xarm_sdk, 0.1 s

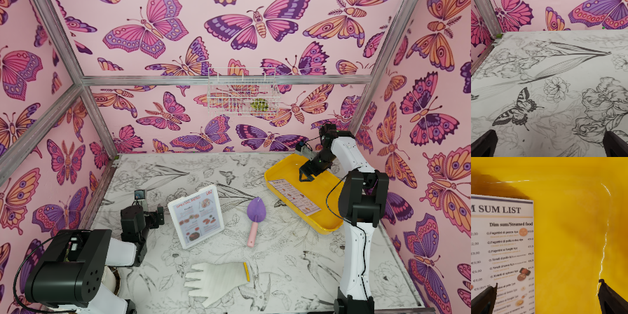R 506 -316 101, 21 19 -96, 61 -79 -2, 88. L 374 319 86, 90 14 -41, 12 -99 -8, 91. Camera -130 25 852, 70 -4 -71, -4 -100 2
right.set_servo_cartesian([506.1, -316.4, 100.7, -178.7, -16.3, 37.5])
right.set_gripper_position(820)
left.set_servo_cartesian([373.5, 319.4, 85.9, -169.5, -65.6, -2.9])
left.set_gripper_position(850)

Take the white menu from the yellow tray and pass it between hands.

right.set_servo_cartesian([506.3, -315.4, 127.1, -179.8, -18.4, 36.9])
right.set_gripper_position(830)
left.set_servo_cartesian([373.6, 319.4, 86.0, -169.5, -65.6, -2.9])
